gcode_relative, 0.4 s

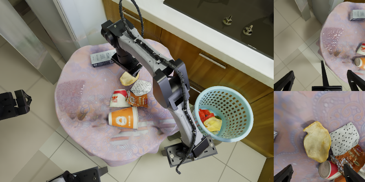R 397 -78 92, -9 -5 -100, -83 -55 10, 86. L 276 294 300, 45 -1 -89, -1 -100 0, 93. Camera 41 -23 806, 33 -9 -94, -26 -97 0

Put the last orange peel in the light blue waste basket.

T1 G91 G1 X8.6 Y3.9 Z-21.0 A0.8 B-1.8 C-0.1 S85.8
